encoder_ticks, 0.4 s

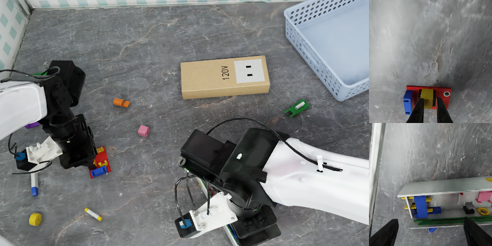R joints 61 101 70 -59 -1 -55, 154 -32 73, -1 1 -100, 90 43 0, 86. L joints -3 98 57 -51 -1 -117, 272 295 33, -4 2 -100, 90 43 -3, 17. Camera -1 5 713, 47 11 -88, 6 -99 -9
2739,3197,2845,1381,2041,1421,86,2013,3169,2695,1473,2037,721,17

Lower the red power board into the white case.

2716,3250,2930,1348,2040,1646,88,2013,3161,2694,1475,2029,724,0
